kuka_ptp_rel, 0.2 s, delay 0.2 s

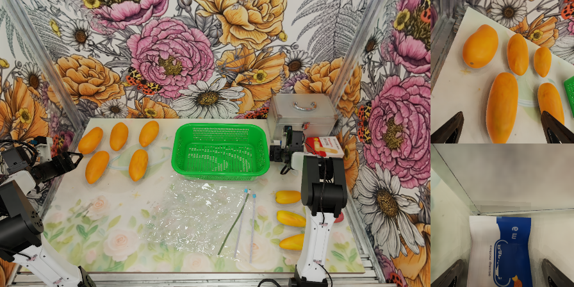R joints -5 126 79 1 -2 -2, 553 -356 18, 70 -5 -71, -6 -100 0, 89. L joints 35 106 68 -9 43 1, 438 470 122, 80 -27 -53, 2 -87 49, 89. Camera -136 -47 878, 65 -2 -76, -1 -100 1

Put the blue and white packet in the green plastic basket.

R: GRIP(84.6)
L: GRIP(88.5)
